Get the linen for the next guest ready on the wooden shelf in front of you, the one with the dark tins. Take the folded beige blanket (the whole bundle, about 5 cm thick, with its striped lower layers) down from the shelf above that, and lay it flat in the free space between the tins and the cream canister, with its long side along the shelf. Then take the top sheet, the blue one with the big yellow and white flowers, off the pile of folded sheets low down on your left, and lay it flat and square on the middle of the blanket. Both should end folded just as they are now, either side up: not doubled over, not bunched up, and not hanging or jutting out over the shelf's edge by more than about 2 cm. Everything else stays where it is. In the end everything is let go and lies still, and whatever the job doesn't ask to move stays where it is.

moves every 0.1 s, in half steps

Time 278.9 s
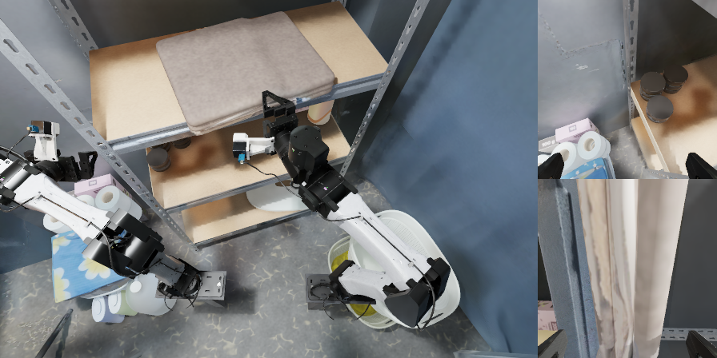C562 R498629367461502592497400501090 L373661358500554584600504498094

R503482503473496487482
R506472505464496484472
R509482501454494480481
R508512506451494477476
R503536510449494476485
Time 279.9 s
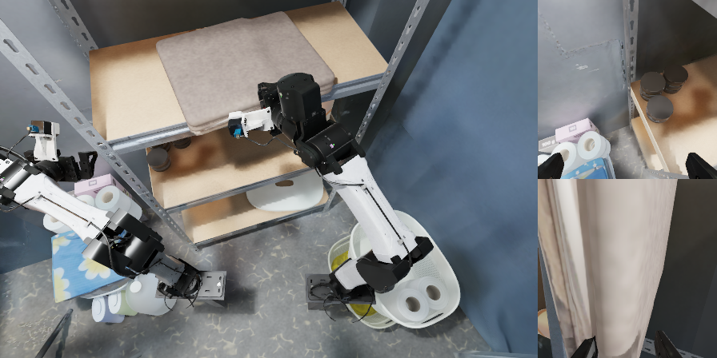C562 R497623372460534585481406528044 L373661358500554584600504498094

R497518511494500502485
R499516509497500503485
R499518509497500503477
R499518511497500505484
R499514511499500504476
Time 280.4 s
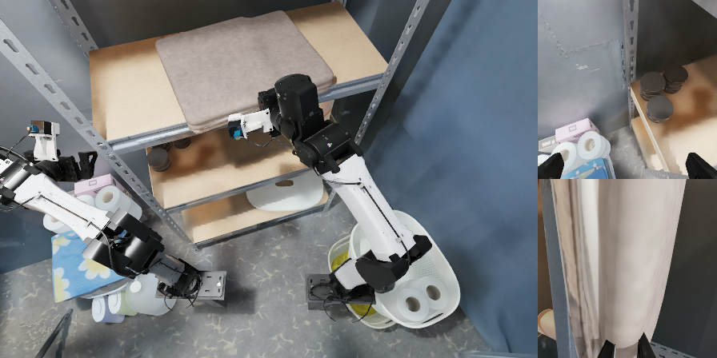C562 R496626372460536584480407530013 L373661358500554584600504498094

R500516508499500504484
R502516508497502505492
R502516506497502503492
R502516506497502503492
R502518506
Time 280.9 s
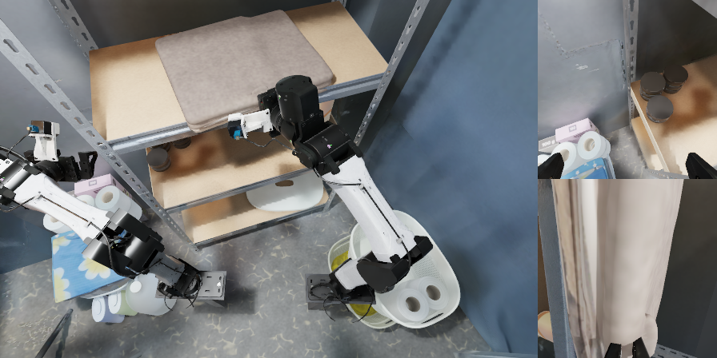C562 R496625373460534585481406528009 L373661358500554584600504498094

R502518506
R502518506
R502516506494502502492
R502516506494502500492
R504516505494502500492
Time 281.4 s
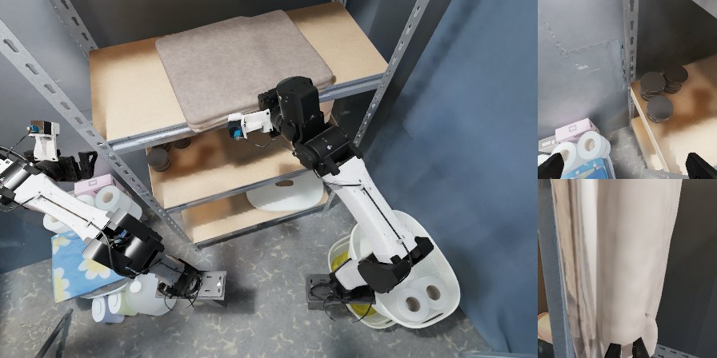C562 R496626373459533585482406528009 L373661358500554584600504498094

R504516505494502500492
R501516504
R501514504
R501514504
R507506483502502499492
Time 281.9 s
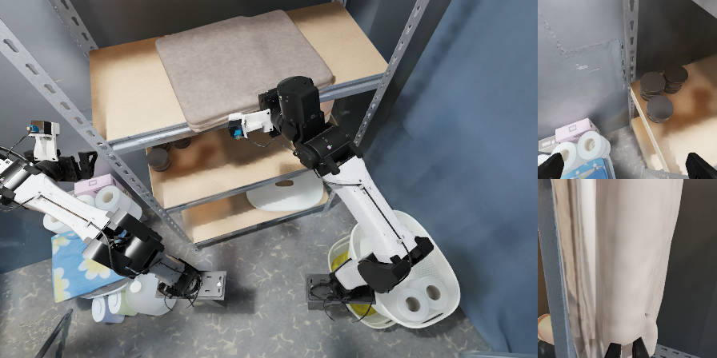C562 R496626373459533585483406529009 L373661358500554584600504498094

R512500465507504502492
R514496462507504502492
R520488454509506501492
R522482447508506500492
R521480445508506500492
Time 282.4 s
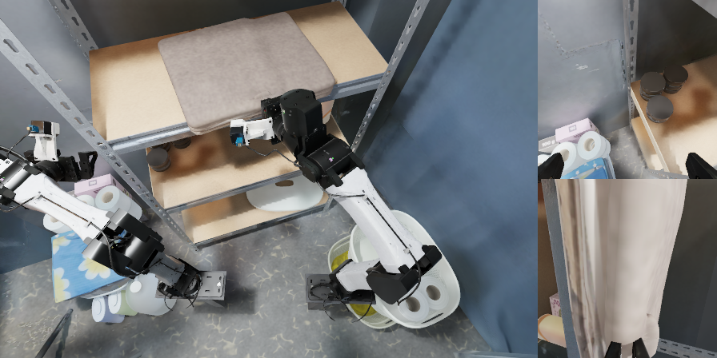C562 R497627370460529587487404526009 L373661358500554584600504498094

R520476448508504500492
R517474459509502501492
R513472469509502501492
R511468474511500501492
R510468478511500501492
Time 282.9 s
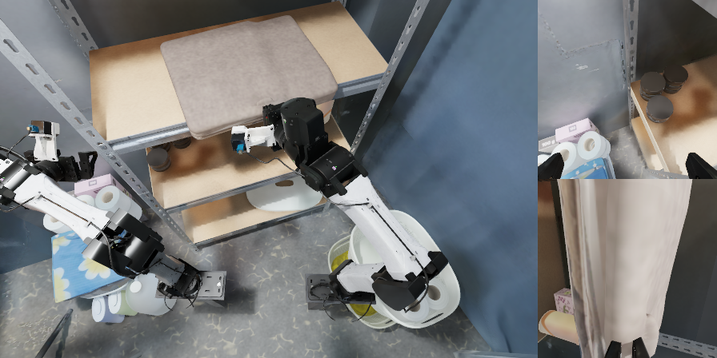C562 R499628366461529588487404526009 L373661358500554584600504498094

R510468478511500501492
R510466478511500501492
R509470481516500504514
R507472483521500506513
R505474490526500509531
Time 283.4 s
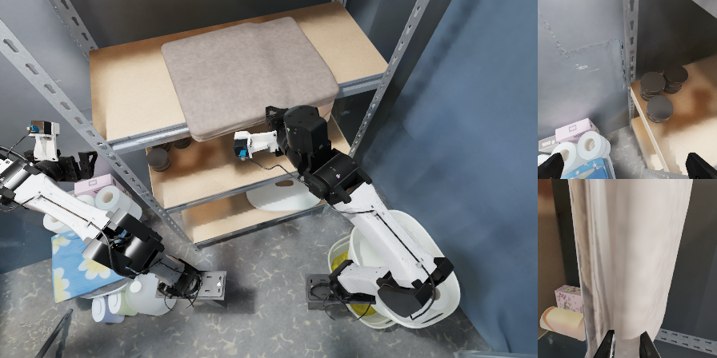C562 R500629363463528588487404525020 L373661358500554584600504498094

R498470499529498512522
R491470505533496513538
R489468504536496516527
R490464501539496517540
R490458501542496521527
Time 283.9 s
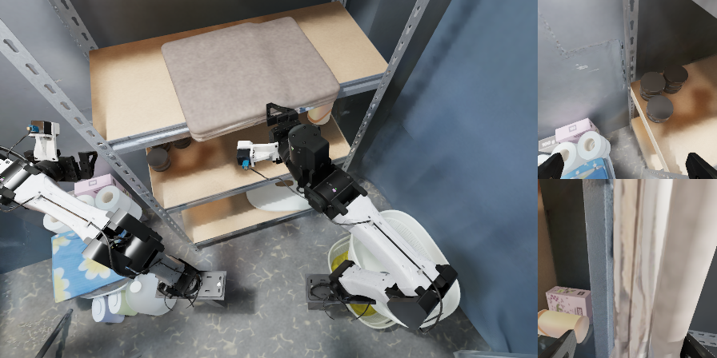C562 R501635363463517591490402514086 L373661358500554584600504498094

R490450501534496517514
R489440499529494514500
R491436499524494511500
R491446497520494511500
R493456496517494507500
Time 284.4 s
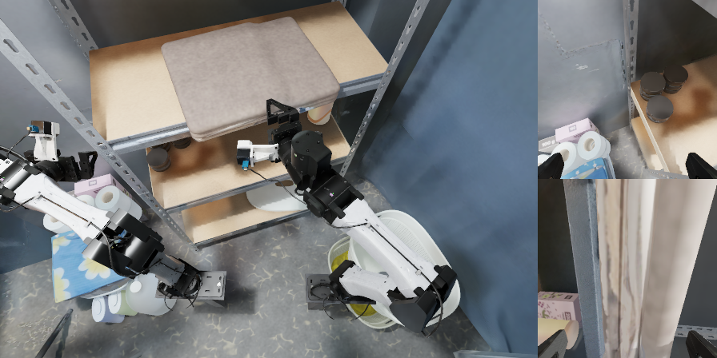C562 R501633363462508592494400507093 L373661358500554584600504498094

R493462496514494506500
R493468496512496505500
R494476495507496504500
R497486497
R497490497
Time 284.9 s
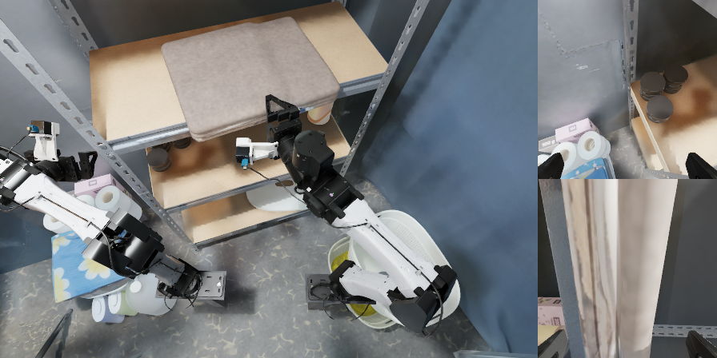C562 R500629363461502592497400501093 L373661358500554584600504498094

R499494498
R500496500
hold
hold
hold
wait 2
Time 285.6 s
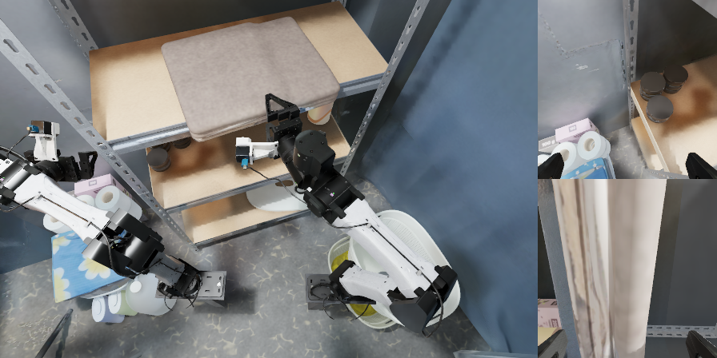C562 R500628363460501592497400500093 L373661358500554584600504498094

hold
R500504500
R500504500
R499510511500504500500
R498516521500508500500
R492516536500508500500
R485518548498508499500
R488514541498506499500
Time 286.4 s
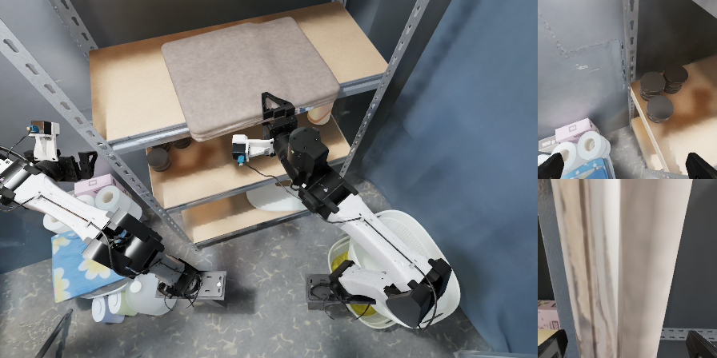C562 R497630367461502592496400501093 L373661358500554584600504498094

R493502538
R500494534503506503500
R498492534503504503500
R497498530
R497500526
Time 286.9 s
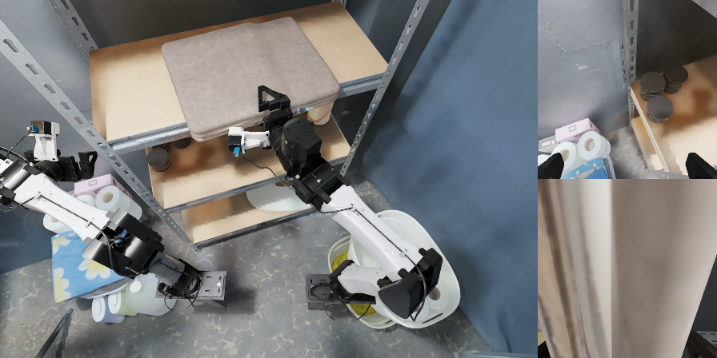C562 R496629371462502593496400501093 L373661358500554584600504498094

R500494519502502501482
R500490515502502501482
R502490512501502502468
R502490512500502500477
R502496512499502498462
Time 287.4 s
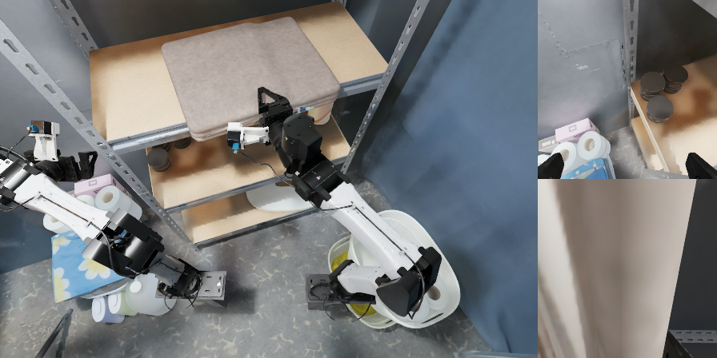C562 R496626372462500593498400499054 L373661358500554584600504498094

R502502512498502499473
R504504511498502499460
R504500511500502500466
R504500511500502500468
R504500511500502500468
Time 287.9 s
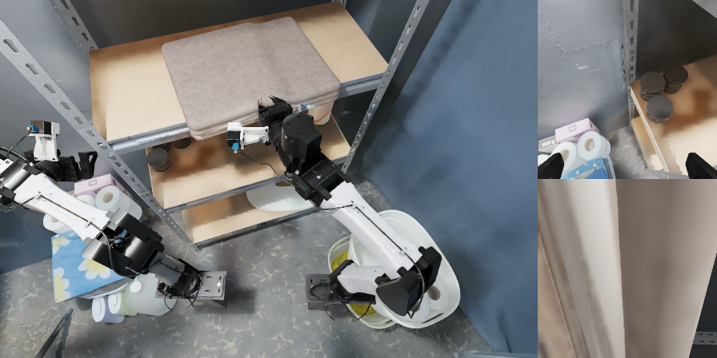C562 R496626372462502592497400501033 L373661358500554584600504498094

R504500511500502500468
R504500511
R503500510
R502500508
R502500506
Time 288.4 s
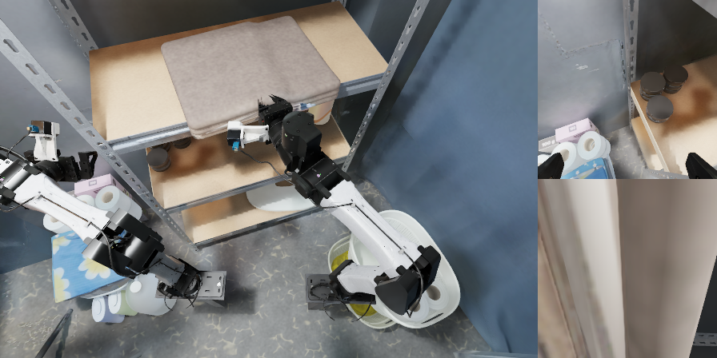C562 R496626372462502592496400501033 L373661358500554584600504498094

R501500504
hold
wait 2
R508462472507506504490
R516422443514510504490
R527386418519514507490
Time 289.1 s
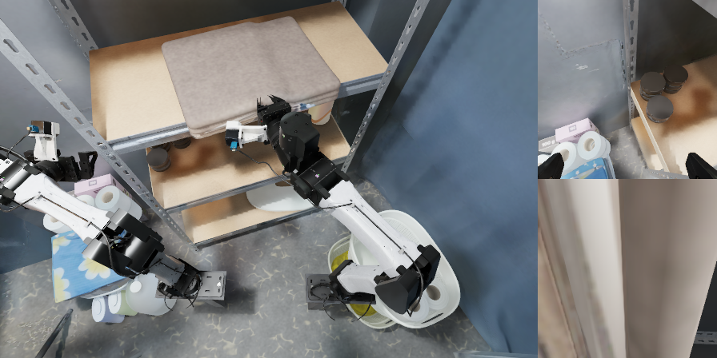C562 R495625371464502593495400501033 L373661358500554584600504498094

R537354397524516509490
R540370412522510512490
R549372408525512513490
R552378403524512511490
R549400393522512510490
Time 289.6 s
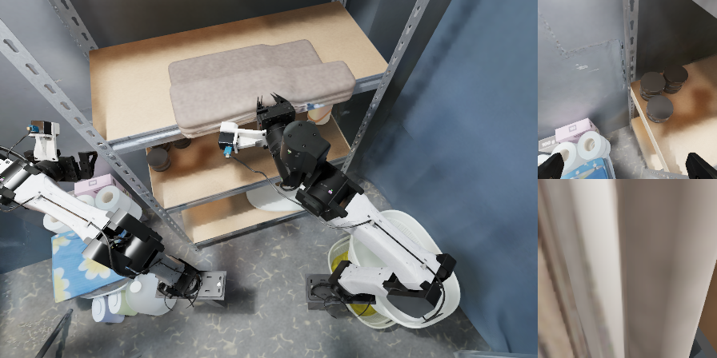C562 R497609357470494595496400492033 L373661358500554584600504498094

R555412385521508513490
R563428393517508514490
R564460401515506514490
R561496410510508512490
R549514427507506508490
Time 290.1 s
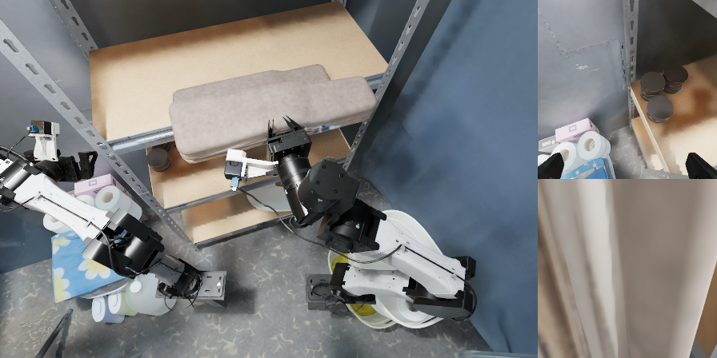C562 R502603339471487595498401486033 L373661358500554584600504498094

R538532453507506508490
R534542473507506510490
R528552483507504510490
R524556489505502511490
R519554492506500513490
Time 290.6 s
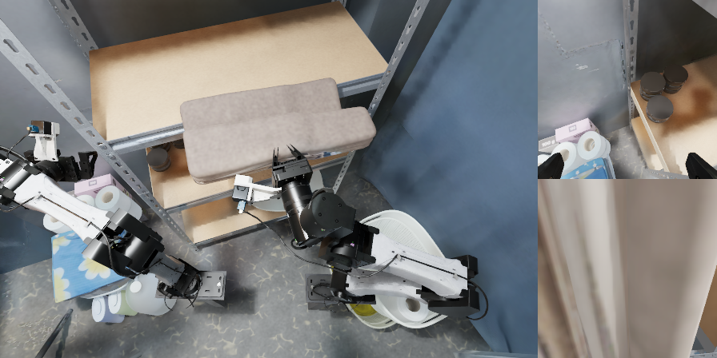C562 R505619334474487596496401486033 L373661358500554584600504498094

R513558494508498512490
R509538495507496510490
R505540496507496510490
R511528496508494519490
R515526493511492528490
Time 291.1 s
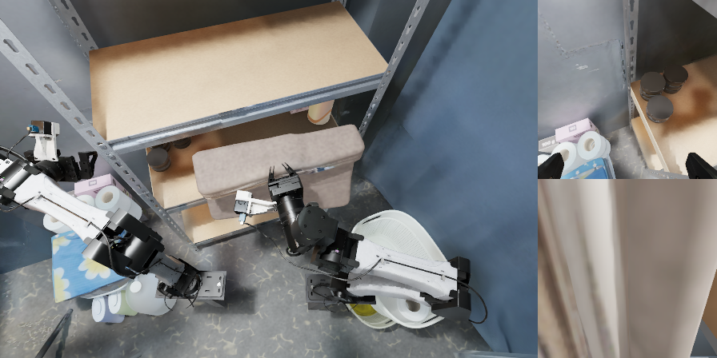C562 R504637335475491596488401488033 L373661358500554584600504498094

R516506491511492528490
R512510492511492530490
R508512493512492532490
R509526495512490532490
R508508491512490532490
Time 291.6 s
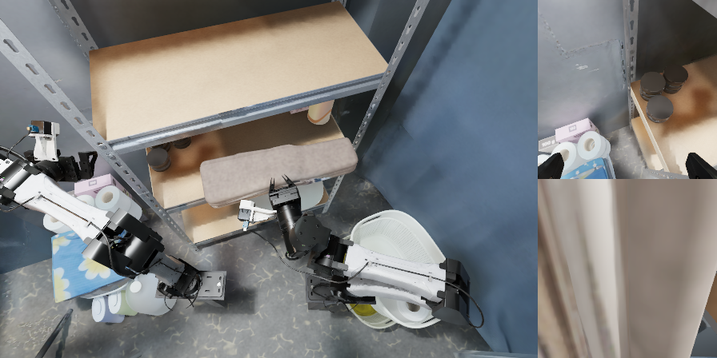C562 R505652337476492597487402489033 L373661358500554584600504498094

R505504496514490531490
R502504501514490533490
R500512506515490535490
R499504502513490529490
R493494504513490529490
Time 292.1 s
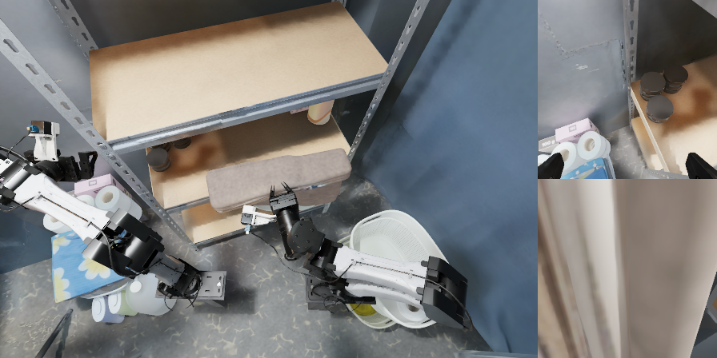C562 R505668340476494597485402490033 L373661358500554584600504498094

R494476506514490533490
R492466509515490535490
R494466506516488533490
R494466502516488531490
R495462497516488531490
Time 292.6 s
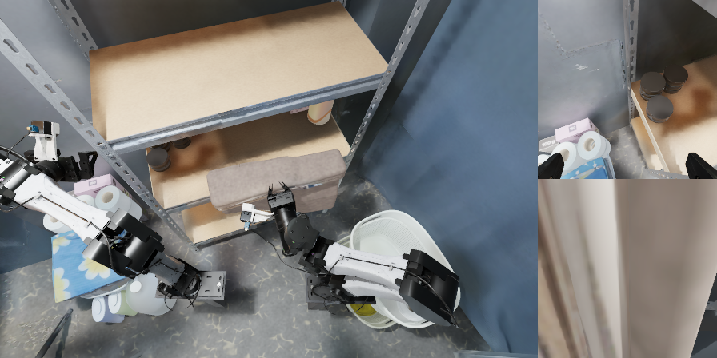C562 R504674344476494597487401490033 L373661358500554584600504498094

R494456495516490531490
R497454497516490531490
R499458496515492529490
R499460498514492527490
R498454494514492527490
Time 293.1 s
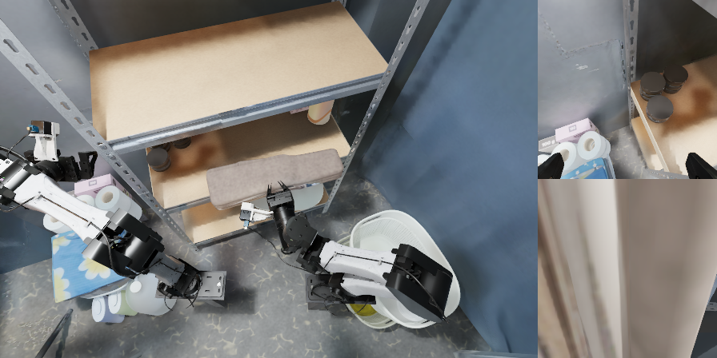C562 R503677346475493597489401490033 L373661358500554584600504498094

R499450490516492526490
R500446487516492526490
R500444485516492526490
R500444485516492526490
R500446487514492525490
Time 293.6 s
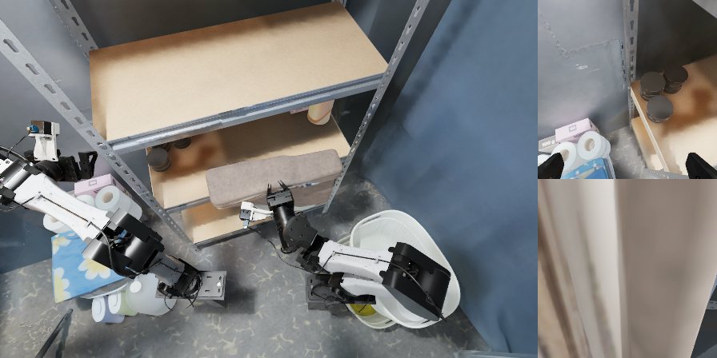C562 R503676346475492596491401489033 L373661358500554584600504498094

R503450489513494523490
R503456491513494521490
R506460492510496518490
R505472494506498513490
R503484497504500507490
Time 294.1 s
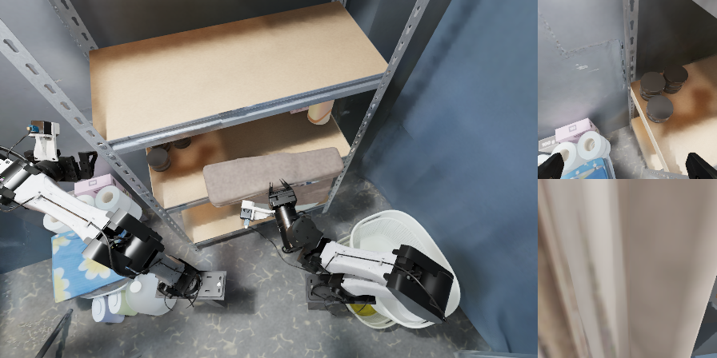C562 R504671345474484595500401484033 L373661358500554584600504498094

R500494500
hold
R496508501
R496512501
R496510501
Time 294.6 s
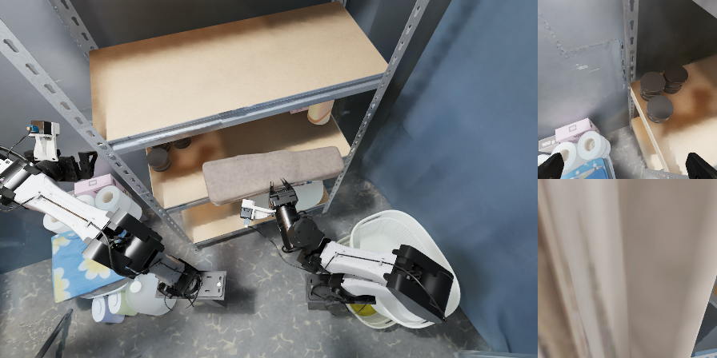C562 R504670345474483595502402483033 L373661358500554584600504498094

R488510529
R480508558
R470502580
R476480566502498508490
R471460561508494514490
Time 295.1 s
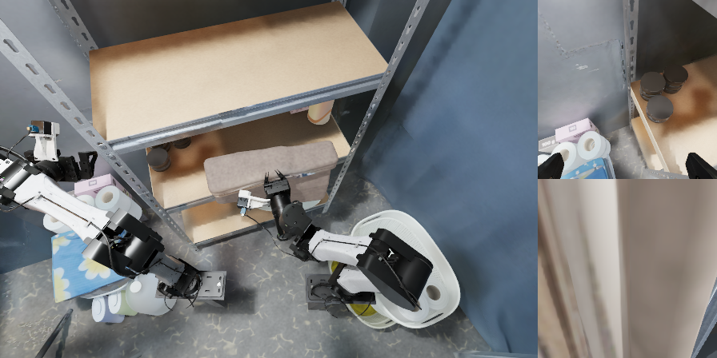C562 R501677356475490596494401488033 L373661358500554584600504498094

R470456566509492516490
R464458580510494514490
R473462563508496512490
R472466561508496512490
R474466566508496512490
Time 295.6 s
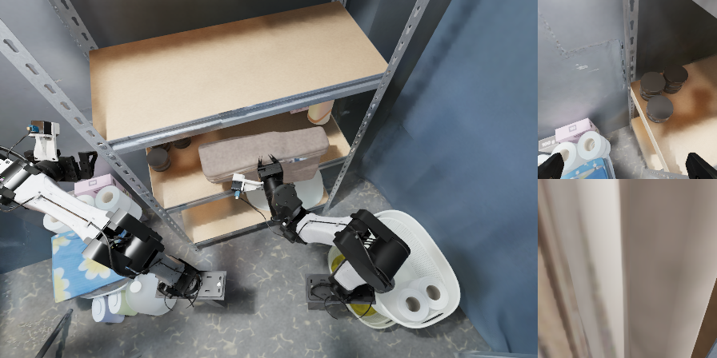C562 R495677369474490596496401488033 L373661358500554584600504498094

R469464583510496512490
R479462567510498512490
R481462567510498512490
R477464570509498510490
R471462584509498510490
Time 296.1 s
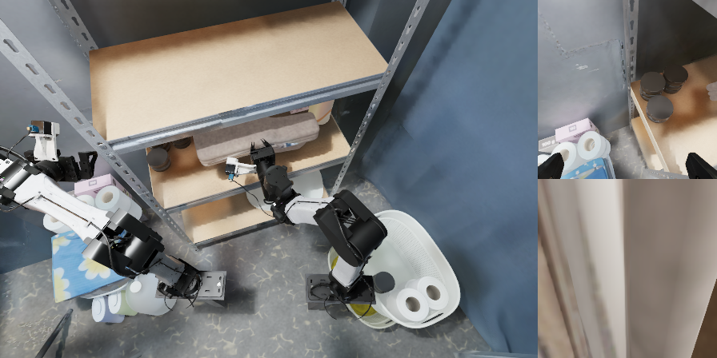C562 R490677384473489596498401487032 L373661358500554584600504498094

R480466565509500508490
R479474563506498506490
R477480570504500505490
R472478586504498505490
R482476570504500505490
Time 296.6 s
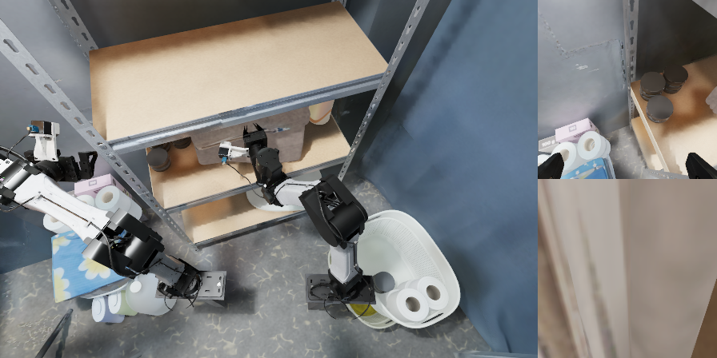C562 R484676397473486595499401486032 L373661358500554584600504498094

R486480569
R483482574
R477478589504500505490
R483478568504500505490
R482480566
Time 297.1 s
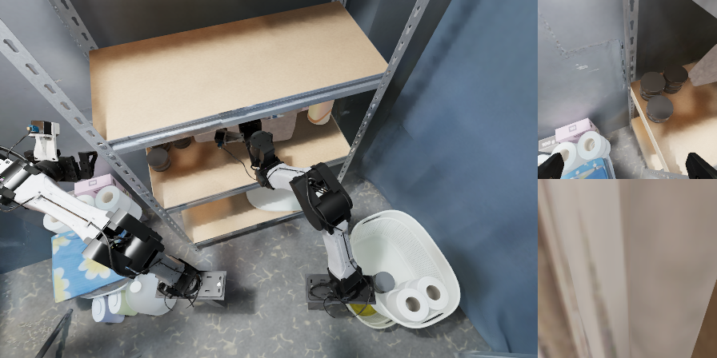C562 R480677411473487595500401486032 L373661358500554584600504498094

R480478573
R475472589504500505490
R486472569504502505490
R492476569
R489480574
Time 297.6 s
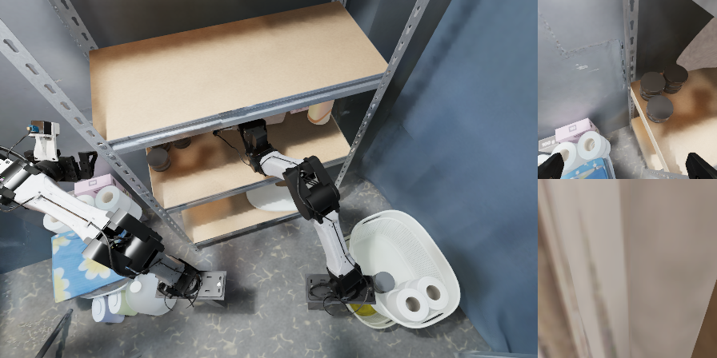C562 R475679425473487595500401486032 L373661358500554584600504498094

R481476589
R487478567
R491496559
R491510559
R495504552
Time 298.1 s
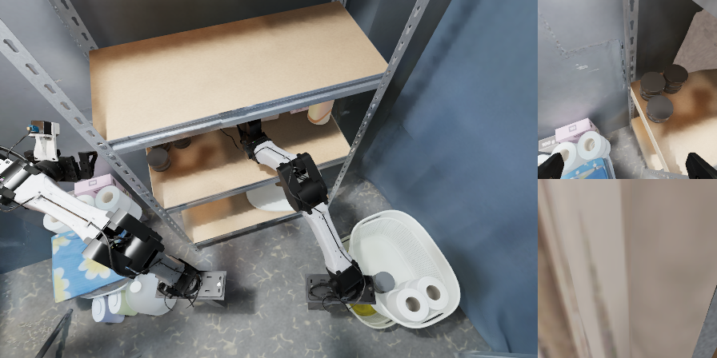C562 R469681438471485594502401485032 L373661358500554584600504498094

R510520518499504502490
R524540484493506498490
R533554458491508497490
R543552443486510496490
R542558447479510492490
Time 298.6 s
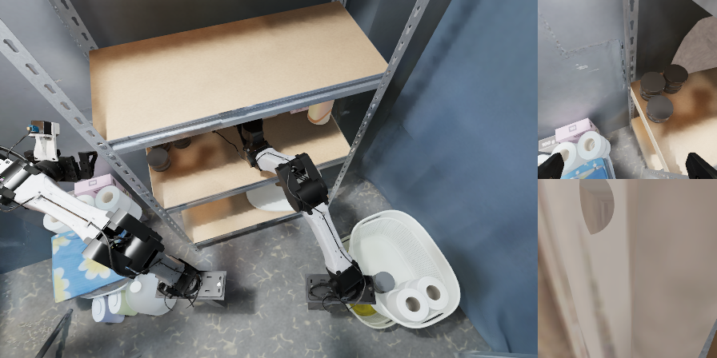C562 R471685432469481593504402481032 L373661358500554584600504498094

R545566449476512491490
R546568446474512491490
R545564449474512491490
R546556446476514491490
R547540442479514494490
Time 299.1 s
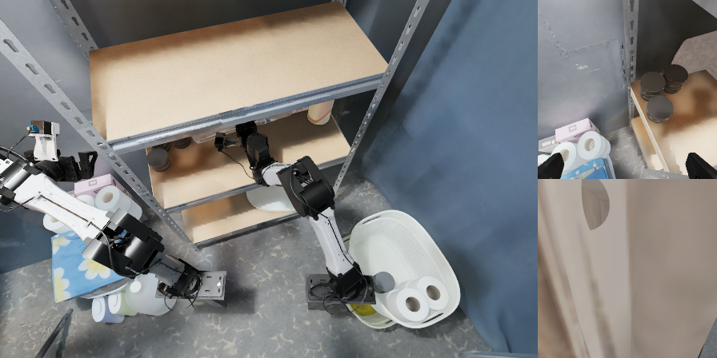C562 R475697420467493594499400493032 L373661358500554584600504498094

R546528444482514495490
R547524442482514497490
R546526440482514497490
R545530442482514495490
R547538442482514495490
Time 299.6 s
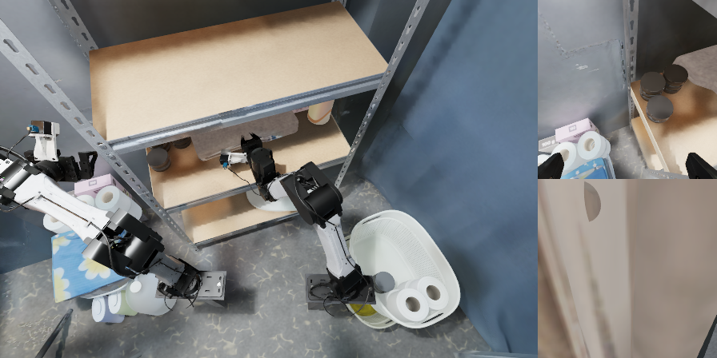C562 R480705405468505594495400504032 L373661358500554584600504498094

R546538440481514493490
R541526443484512496490
R536522447486512496490
R532542448482510495490
R528542460484508495490
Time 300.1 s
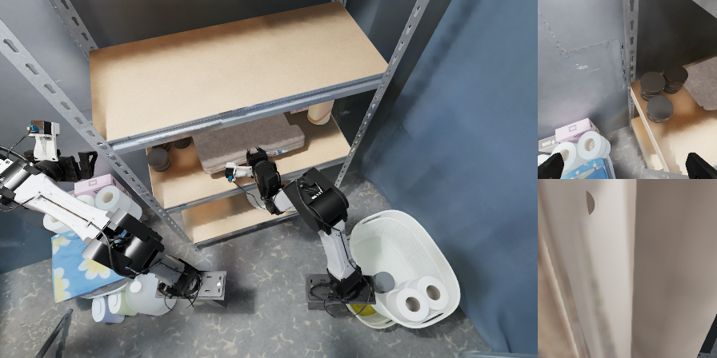C562 R485711394470512595494401511032 L373661358500554584600504498094

R526554467481508493490
R523564474479508492490
R525574472474508491490
R524572476476508491490
R523578478474506489490
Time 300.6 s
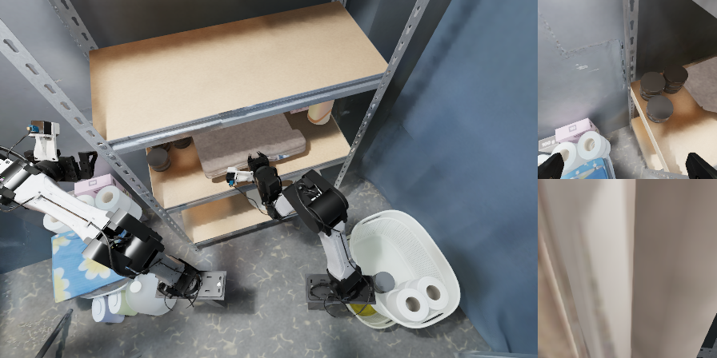C562 R486713391471513595495401512032 L373661358500554584600504498094

R523582478471506488490
R523586478471506486490
R522590477471506486490
R524594476468506485490
R524598476468506485490
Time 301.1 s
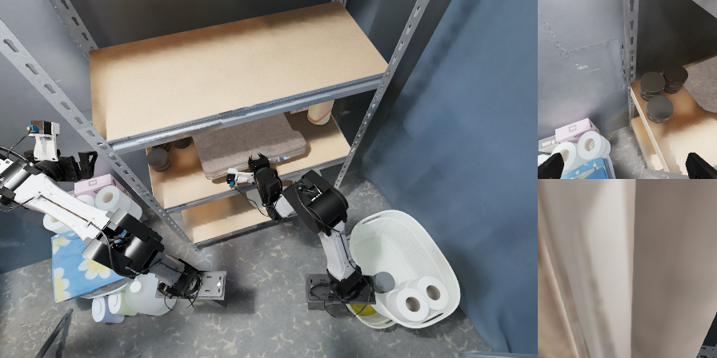C562 R487714390471514595496401513032 L373661358500554584600504498094

R523602474468504483490
R522600477468504483490
R522598477469504482490
R521594479471504482490
R521592481471504482490
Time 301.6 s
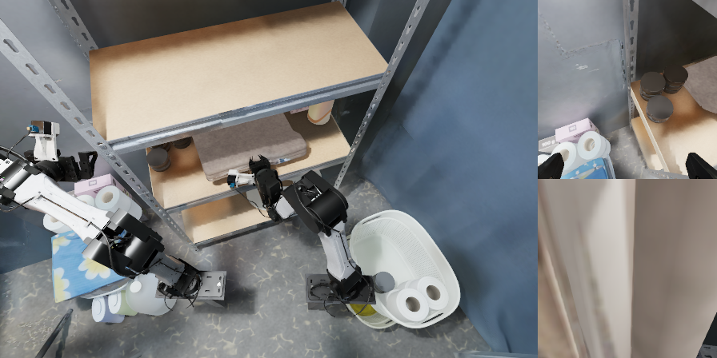C562 R487715390471515595496401515032 L373661358500554584600504498094

R519592482471504482490
R519590482471504482490
R519586482473504481490
R517568487478504482490
R515542493485504486490
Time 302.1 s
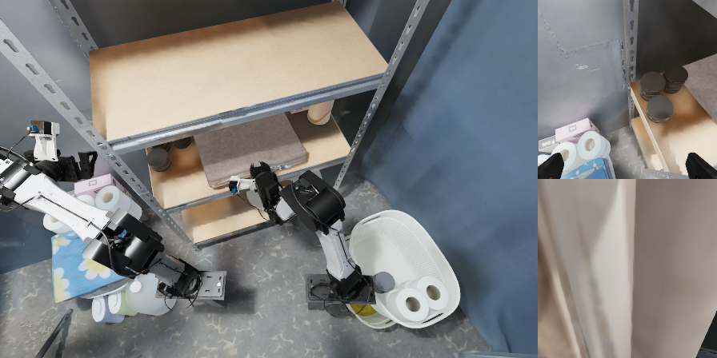C562 R488724387472526592491403524032 L373661358500554584600504498094

R512522498491504492490
R511508501496504495490
R511508501496504495490
R508508500496504495490
R508508500496504495490
R508508500496504495490
R509506501496504495490
R506506500497504497490
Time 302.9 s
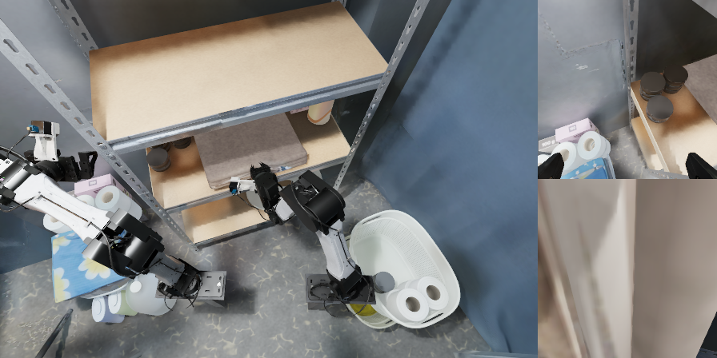C562 R488725387473528592490404526032 L373661358500554584600504498094

R506506500
R506506498
R504506499
R504506499
R504506499
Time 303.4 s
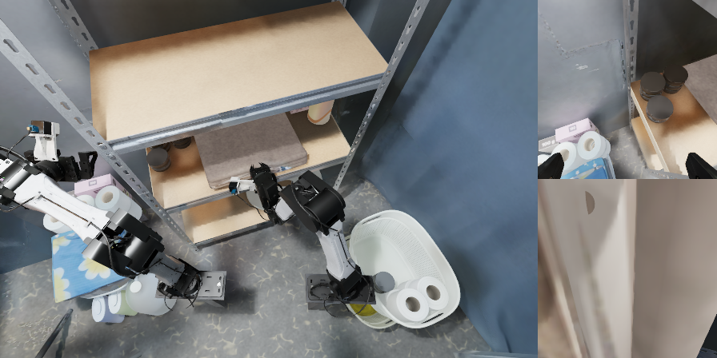C562 R488725387473528592490404526032 L373661358500554584600504498094

R504506499
R504506499
R504506499
R504506499
R504500499499500498504
R503494497
R505488496499500498519
R505484496499500498519
R506478473498498501518
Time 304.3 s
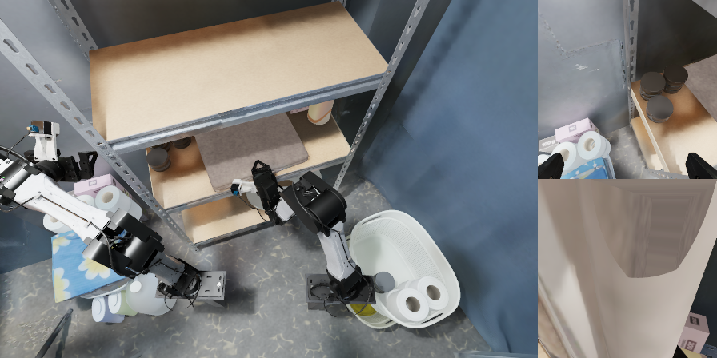C562 R491728386478534592486406531049 L373661358500554584600504498094

R500456458502494506506
R498458438499490509500
R488460439499488511500
R474460443500484515500
R467462462503484518500
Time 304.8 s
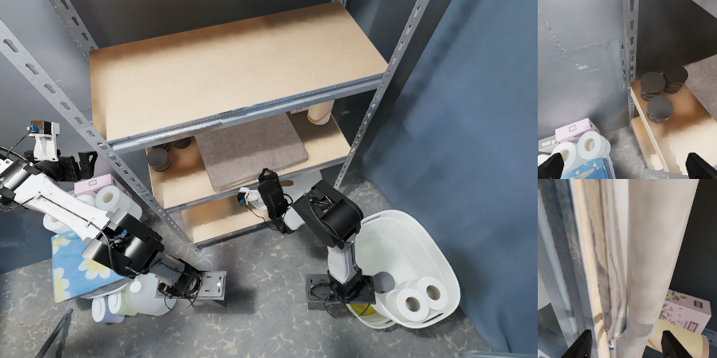C562 R499727375485540590481409538055 L373661358500554584600504498094

R471462473504486520500
R471462480504486520500
R470460478504486520500
R465458481506484519500
R464458484506484521500
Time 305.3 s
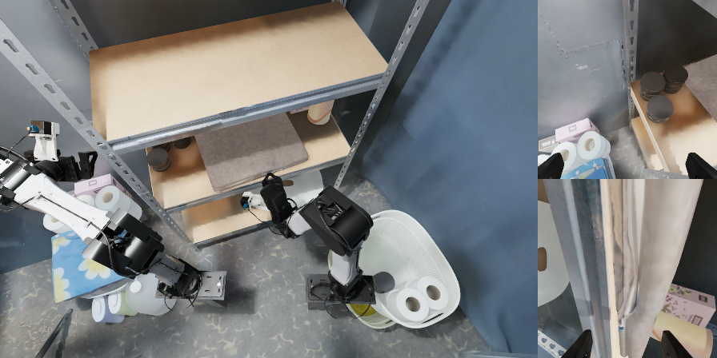C562 R503727370486544589481411541055 L373661358500554584600504498094

R464462486506484519500
R464462486506484519500
R462462486506484521500
R459462489506484521500
R456462494508484520500
